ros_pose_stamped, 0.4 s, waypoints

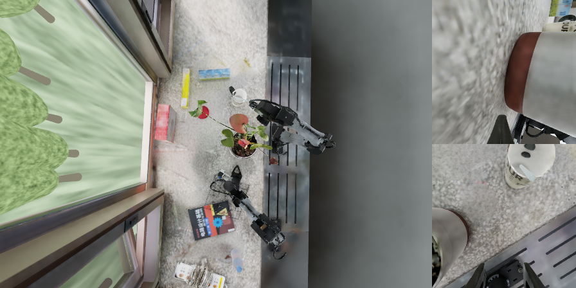R 161 -415 228, 27 -23 -94, -52 -85 6, 40. L 259 -112 29, -11 -87 -47, -4 -47 88, 0. Camera 397 -149 1437, 0 -7 -100, -100 -4 0
right_pose: {position: {x: 0.1610, y: -0.4152, z: 0.2275}, orientation: {x: 0.948, y: -0.263, z: 0.161, w: 0.074}}
right_gripper: {position: 0.0405}
left_pose: {position: {x: 0.2594, y: -0.1120, z: 0.0287}, orientation: {x: 0.857, y: -0.047, z: -0.037, w: 0.511}}
left_gripper: {position: 0.0000}

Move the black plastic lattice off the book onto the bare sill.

right_pose: {position: {x: 0.1604, y: -0.4175, z: 0.2316}, orientation: {x: 0.943, y: -0.270, z: 0.175, w: 0.080}}
right_gripper: {position: 0.0397}
left_pose: {position: {x: 0.2565, y: -0.1229, z: 0.0445}, orientation: {x: 0.843, y: -0.066, z: -0.039, w: 0.532}}
